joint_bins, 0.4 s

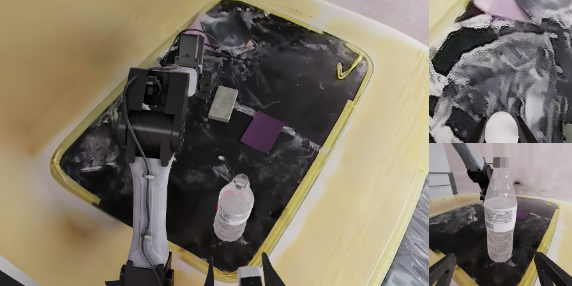R joints 75 141 78 69 0 3, 164 299 119, 27 96 9, 96 -26 -5, 91. L joints 62 123 85 -7 -4 0, 250 812 55, 26 65 -72, 90 -43 -7, 30. Camera 5 -6 886, 22 58 -78, 94 -35 0

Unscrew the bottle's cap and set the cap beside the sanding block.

128 128 128 128 128 128 255 128 128 127 130 127 127 33
